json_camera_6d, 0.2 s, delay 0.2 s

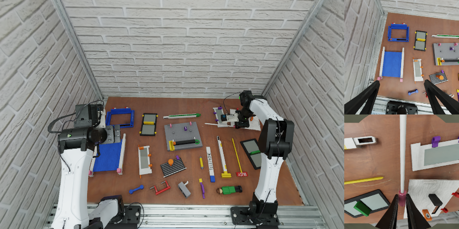R 386 68 1009, -1 55 83, 10 -83 55, 14. L -273 84 704, -8 8 99, 99 -10 9, 88. Camera 897, 1 -62 -78
{"right": {"position": [0.386, 0.068, 1.009], "rotation": [-0.994, -0.092, 0.050, 0.105, -0.827, 0.552], "gripper": 0.014}, "left": {"position": [-0.273, 0.084, 0.704], "rotation": [-0.103, -0.992, 0.074, 0.992, -0.097, 0.087], "gripper": 0.088}}

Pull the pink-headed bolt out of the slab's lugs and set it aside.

{"right": {"position": [0.390, 0.099, 1.027], "rotation": [-0.995, -0.077, 0.069, 0.103, -0.782, 0.615], "gripper": 0.001}, "left": {"position": [-0.273, 0.084, 0.704], "rotation": [-0.103, -0.992, 0.072, 0.992, -0.097, 0.087], "gripper": 0.088}}
